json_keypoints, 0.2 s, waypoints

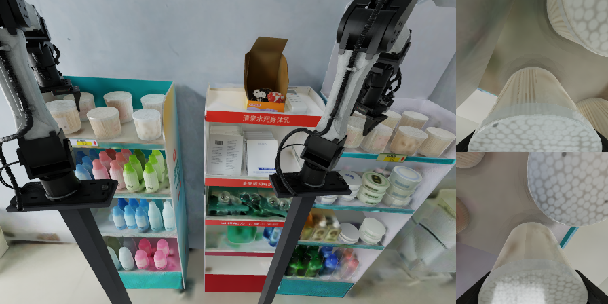R 169 -526 87, 3 -4 -100, -96 -27 -2, 79. L 303 430 76, 2 1 -100, 44 -90 0, 88. Camera -418 -1 408, 81 -14 -57, -13 -99 6
{"right": {"points": [165.1, -521.9, 206.8, 216.5, -512.6, 88.0, 121.4, -539.6, 85.9]}, "left": {"points": [300.8, 429.4, 196.3, 326.4, 381.6, 76.4, 278.9, 478.6, 76.2]}}

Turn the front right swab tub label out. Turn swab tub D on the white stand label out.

{"right": {"points": [166.0, -522.3, 205.1, 214.5, -512.7, 86.1, 123.8, -537.9, 84.4]}, "left": {"points": [300.8, 428.7, 196.8, 326.8, 382.6, 77.3, 281.4, 475.8, 76.4]}}
